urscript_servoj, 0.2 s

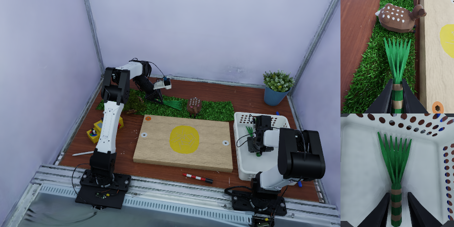R joints 1 72 23 -9 12 -8, 267 -335 22, 51 -21 -83, 3 -97 26, 40. L joints -6 137 115 -65 38 73, 460 156 62, -1 -62 -78, -98 -13 12, 20. Camera -440 -13 882, 70 9 -71, 15 -99 1
servoj([0.0234, 1.2598, 0.3986, -0.1627, 0.2122, -0.1340]) # right
rq_move(147) # right
servoj([-0.0981, 2.3969, 2.0026, -1.1264, 0.6630, 1.2810]) # left
rq_move(200) # left

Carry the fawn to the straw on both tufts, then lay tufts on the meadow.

servoj([0.0253, 1.2730, 0.3971, -0.1575, 0.1930, -0.1345]) # right
rq_move(255) # left
